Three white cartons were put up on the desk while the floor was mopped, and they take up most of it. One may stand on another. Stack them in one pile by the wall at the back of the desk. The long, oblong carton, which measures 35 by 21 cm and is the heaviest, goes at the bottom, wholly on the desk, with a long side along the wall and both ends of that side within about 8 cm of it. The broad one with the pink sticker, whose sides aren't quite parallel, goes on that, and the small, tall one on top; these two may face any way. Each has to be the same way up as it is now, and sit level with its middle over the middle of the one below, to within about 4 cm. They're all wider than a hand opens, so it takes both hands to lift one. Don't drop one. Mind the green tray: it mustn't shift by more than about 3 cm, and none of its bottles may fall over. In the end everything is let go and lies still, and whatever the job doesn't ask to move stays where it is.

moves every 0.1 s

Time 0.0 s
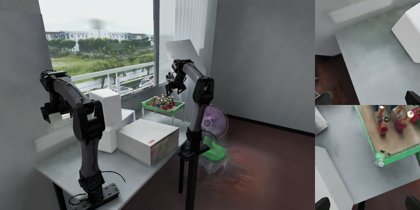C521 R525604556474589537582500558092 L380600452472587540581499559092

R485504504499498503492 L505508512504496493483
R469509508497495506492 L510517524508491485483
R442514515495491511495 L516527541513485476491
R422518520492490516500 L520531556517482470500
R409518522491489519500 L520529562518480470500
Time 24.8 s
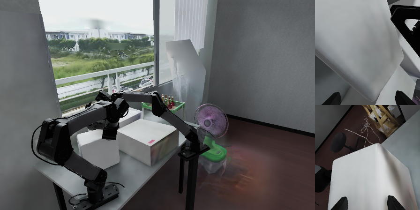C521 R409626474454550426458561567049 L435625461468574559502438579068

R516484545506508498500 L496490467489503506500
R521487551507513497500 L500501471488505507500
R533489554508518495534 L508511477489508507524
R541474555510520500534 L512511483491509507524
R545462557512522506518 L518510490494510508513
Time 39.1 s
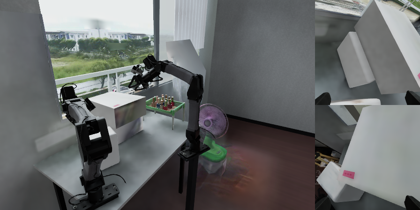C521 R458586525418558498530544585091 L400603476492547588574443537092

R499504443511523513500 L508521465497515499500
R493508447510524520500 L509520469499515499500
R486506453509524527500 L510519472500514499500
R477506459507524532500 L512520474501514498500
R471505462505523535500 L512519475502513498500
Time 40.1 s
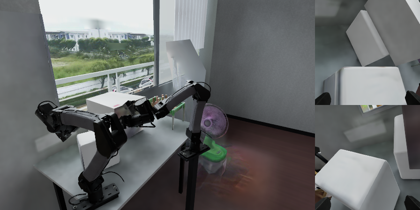C521 R443622474408532523535541584091 L397615456503549587576443530092

R471488489497514527500 L515518488504507496500
R484478498496511522500 L514512493504506497500
R493474503496509518500 L513507497504505497500
R499472505497507515500 L512505498504505496500
R500476504497506512500 L511504499504504496500
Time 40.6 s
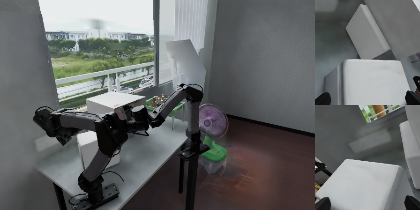C521 R437622472406520529535547581091 L398617454505549587578443527092

R501480503498505510500 L510504499504503496500
R502483503499505508500 L509504499504503496500
R502486502499504507500 L508503499503502496500
R501490502499503505500 L506500499503502498500
R501493501500502503500 L504499500
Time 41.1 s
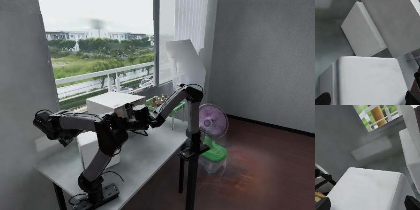C521 R438618473406513533535551579091 L400619454509546588576440524092

R500497501 L502499500
hold
hold
hold
R500502499
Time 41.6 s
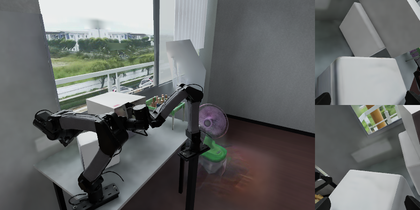C521 R438617473407512534535551578091 L400618454510545589576439522092

R500502499
hold
R500502499
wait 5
R499516498 L502511499499500501500
R498532496500499497500 L503520499
R498535496500499497500 L503521499498500502500
R497539496 L499524503499500505500
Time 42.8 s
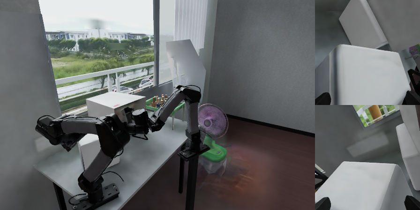C521 R438626472407516533537548580091 L403625452512546588574437524092

R496534496 L496529505500500507500
R492523494497500504500 L498527507500500506500
R489513492497500505500 L498517509501499506500
R487501491497500505500 L499504511501499507500
R485500491498500503500 L503500511501499505500
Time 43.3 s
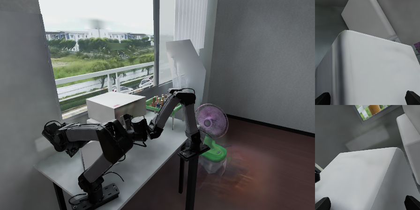C521 R435633470407514533536550579091 L405633454510547588577441523092

R486498490498498502500 L504498509501500500500
R489496491498497501500 L504496507502500497500
R489495485497493502500 L510494507504503494500
R487492479496490503500 L515493507505506493500
R487478480495490506500 L514486508506507495500
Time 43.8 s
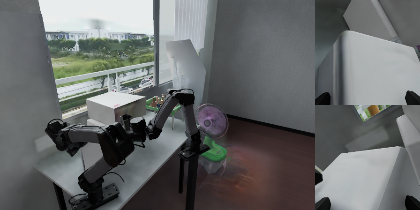C521 R434633470407513535537550578091 L405633455507548588577441526092

R487463480494490509500 L513478509508508496500
R488454481493491510500 L513470509508508497500
R489445481493491511500 L513463509508508497500
R491440482493491511500 L514458509509508496500
R492438483493491511500 L515456509509509495500
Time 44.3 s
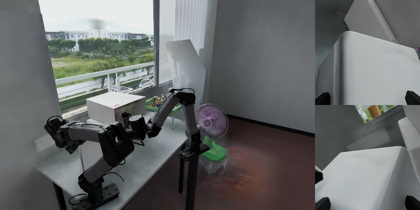C521 R433630470407514535537550579091 L404630455506548587577442527092

R493445483493490511500 L517465509508509495500
R493451483493490511500 L517471508508509495500
R493457483493491511500 L517476508508509495500
R492458482493490511500 L516478508508509495500
R492458483493491511500 L516477508508509495500
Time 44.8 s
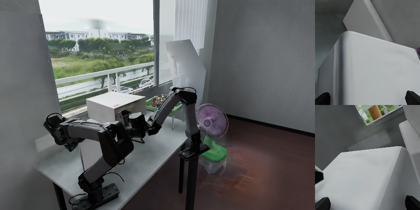C521 R434627470407514535537549579091 L404627455506548587577442527092

R492458482493491511500 L516477508509509496500
R492458482493491511500 L516476508509509496500
R492458482493490511500 L515476509509509496500
R495460482494494508500 L518475507509510494500
R498462481496497505500 L520474505508512491500
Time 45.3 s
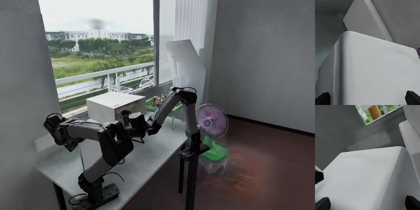C521 R434627470408515536538549579091 L404627455507549587576441527092

R503453479496500504500 L521463503510513491494
R507447478495502505500 L523451502512515493494
R511439480495503505500 L525441503514516495495
R514436481494504506500 L527437503515516495500
R515434484494503506500 L529435503515515494500
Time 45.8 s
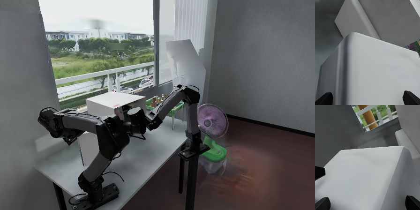C521 R437616465411516544546545577091 L406616454514547587577440520086

R516434488494503506500 L531435502515514493500
R517433493494503506495 L534433503514514493500
R517432496494502505495 L536431505514515492500
R518433498494502505500 L536431506514514492500
R518436500495502504500 L537431506514514491500
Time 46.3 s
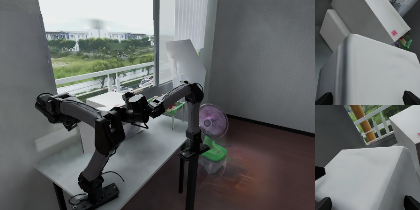C521 R443597463415514551551546573088 L410597455520542588580441509086

R518438502495501504500 L538431505513513490500
R518440503495500503500 L538431505513513489500
R517443504496500503500 L538431506513513489500
R516446505496500502500 L538431507512513490500
R512454503497500500500 L536432508512512491500
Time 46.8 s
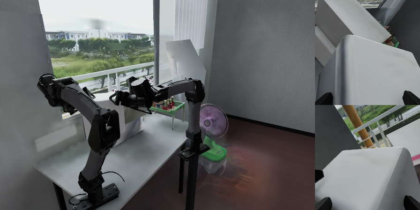C521 R449577465418513556555546570088 L415577458526536590582442500086

R508462501499500498500 L533434509511512493500
R505467501499500498500 L532437510510512493500
R502472499 L529438511510512495500
R499478501499499497500 L527443511510512496500
R497479503499499497500 L527444511511512497500
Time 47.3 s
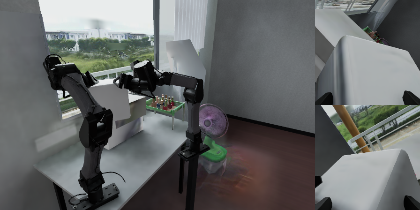C521 R454559470421511561558546567088 L420560463531532590579439494086

R495482505498499497500 L527447512511512498500
R494484507498499497500 L526448513511513498500
R491487508498498497500 L524450515511513499500
R488490509498497497500 L523450517512513500500
R483492513497496498500 L521453524513514501500
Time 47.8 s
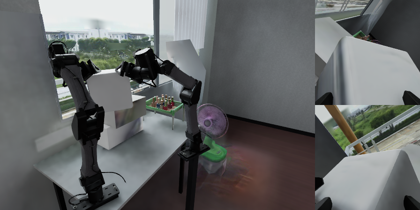C521 R456547476425510565561548563088 L422549471536529589578439488086

R478492516497495498500 L519453530515514501500
R477498510497493498500 L518459524515514501500
R478498512497492500500 L517463526515513502500
R480499515497490501500 L517465527517513503500
R482495517496490504500 L518465527518513504500
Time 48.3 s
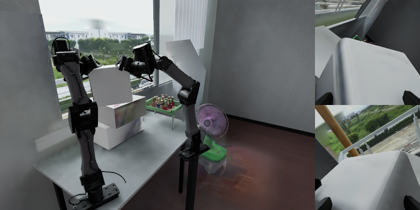C521 R454543488429511569565547560088 L420545484540525588577438483086

R482493519494489506500 L518471531517514503500
R481493519495488507500 L517478534515514502500
R479496515495488507500 L516483533514513502500
R477499517496487507500 L515486537513512501500
R476498520497487508500 L515485540515511502500
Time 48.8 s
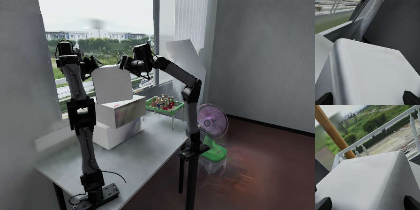C521 R452545503431512571567547558088 L419547497543522588575438478086

R478495513497486508500 L517480532515511503500
R478493514497485509500 L518480534516511503500
R478492517497485509500 L519479537517510503500
R480492512497484509500 L521477530517510503500
R479491514498484509500 L523475532517510503500
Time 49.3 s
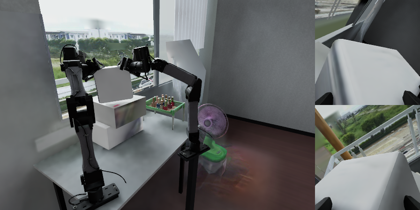C521 R450549517431513571568546557088 L416551511544519588575438476086

R479490516498483510500 L523471534518510503500
R480488509498483510500 L524468528519509504500
R478488511499482510500 L525466530519509504504
R476487512499482510500 L526463530520509504500
R477487510500482510500 L527460526520509505500
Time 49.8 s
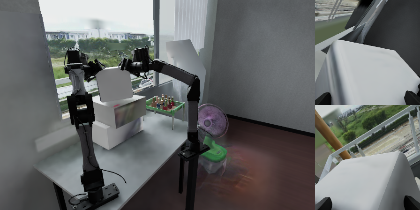C521 R448552531430514570567546558088 L415554524544516589575438474090

R476490513500484510500 L529464528521509505500
R472495513500484509500 L529466527520508504500
R471495513500484509500 L529465525521508504500
R479492505501486511500 L532464512522509505500
R486490495502487513500 L534464499522509505500
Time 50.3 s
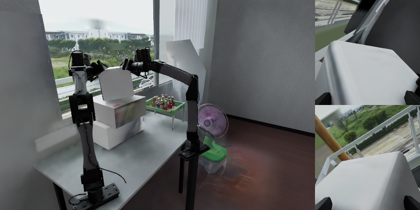C521 R447555543430514570567547558088 L414556534543512590575441471090

R487492487502487512500 L534469493521510505500
R488489482502486512500 L535472490518510504500
R488486482501486512500 L535471490516510503500
R487487482501486511500 L534474492514510503500
R486487482500486510500 L534476493512510502500
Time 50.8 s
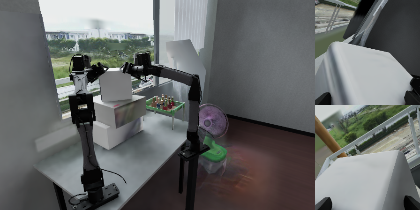C521 R447559544429512570566547558088 L414558534543507590577445468090

R486488482500486509500 L534478493510510502500
R486490483500486508500 L533480494509510501500
R486492483500486507500 L533483494508510501500
R485495483499486506500 L533486494507510500500
R485495483499487506500 L533486495507510500500
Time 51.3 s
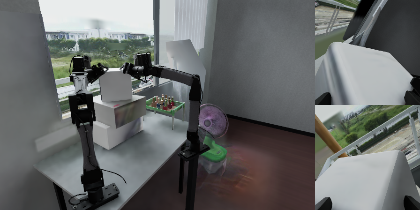C521 R447559544429511569565548559088 L414558534543505590577446467090

R485495483499487506500 L533485495506510500500
R485494483499487506500 L533485495506510500500
R485494483499487506500 L533485495506510500500
R485494484499487505500 L533485496506510500500
R485494484499487505500 L533485496505510500500
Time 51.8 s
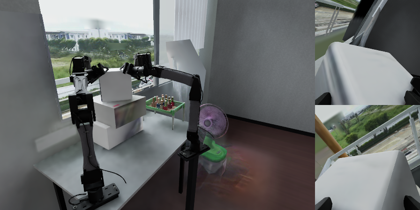C521 R447559544429511569565548559088 L414558534543505590577446466090

R485494483499487505500 L533485496505510500500
R485494483499487505500 L533485496505510500500
R485494484499487505500 L533484495505510500500
R494496493499493502500 L513492498502505500500
R503499501500499499500 L493499500499500500500
R519493502 L486493496
R534487502 L480487493
R539476497 L480475491
R543465495 L481471493
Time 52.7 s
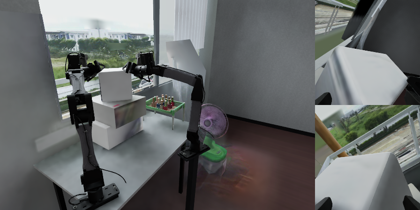C521 R453557544428512569565547560087 L410553530544505590576445466090

R548469500502500496500 L476486480497496501500
R554477508504501490500 L468503467492492501500
R562502520503500481500 L456528456485483504500
R563518525502498475500 L452536447482477510500
R555543523497497471500 L464538453482477514500
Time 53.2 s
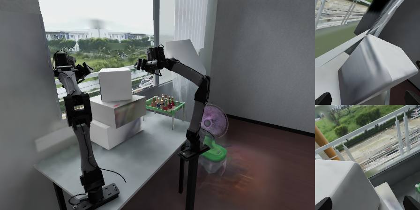C521 R472556553435522572575533558087 L396559516530521593580442487090

R544563519491496468500 L472541464483479516500
R531576518488496468500 L474546476483480515500
R525579522488498468500 L471549482482479514500
R515564524491498474500 L468541484485479515500
R507551526494498479500 L469531484488480516500
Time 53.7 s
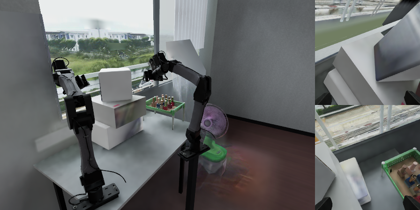C521 R483579563449551569583509555087 L389578506508546589586451517090

R503532517496498487500 L477513488494486514500
R503517508498499493500 L483498493499491512500
R504506501499499497500 L488491498502494510500
R504503500 L491490499502495508500
R504503500 L492490500503496507500
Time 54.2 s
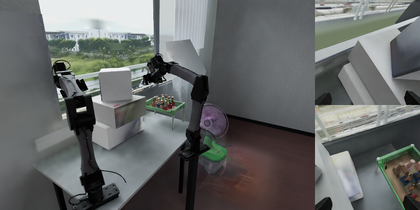C521 R482585566452556568583503556087 L386583503499551586587458526090

R504503500 L493488500503497507500
R504503500 L495488501503498506500
R504503500 L496490502503498505500
R503502500 L497491503503499503500
L498491503504500503500
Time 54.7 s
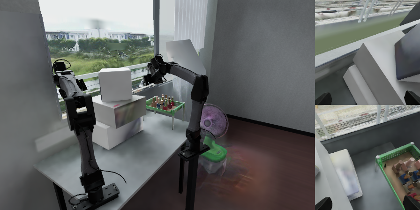C521 R483586567453557567583503556087 L384582503494551586588462529090

R501498499 L499492502503500502500
R501497499 L500494501
R501497499 L500497501
R501497499
R501497500
R501497500
R501497500
R500497499
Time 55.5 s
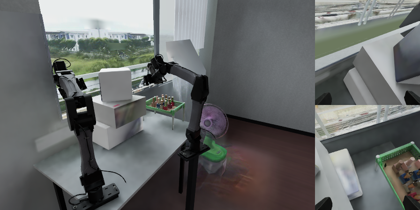C521 R483586567453558567583503556087 L384580503493549587588463528090

R500497499
R500497499
R500497499
R500497499 L500502500
R500498500 L500502500
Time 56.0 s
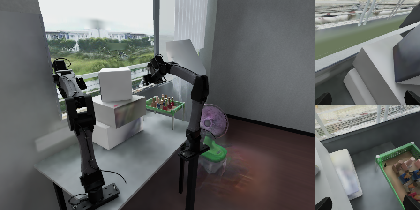C521 R483586567453558567583503556087 L384579503493548587589463528090

R500497499 L500502500
R500497499 L501502500
R500498500 L501502500
L500502500
L500502500
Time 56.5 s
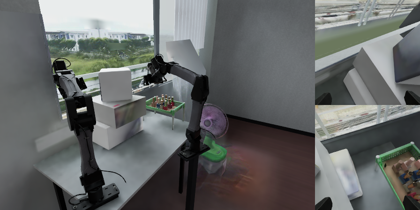C521 R483586566453557567583503556087 L384579503493548587589463528090

L500502500
L501502501
hold
hold
hold
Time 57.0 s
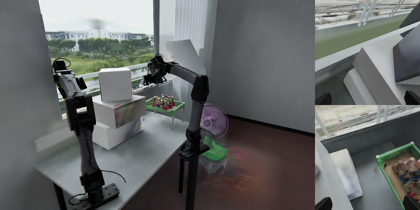C521 R483586566453557567583503556087 L384579503493548587589463528090

done
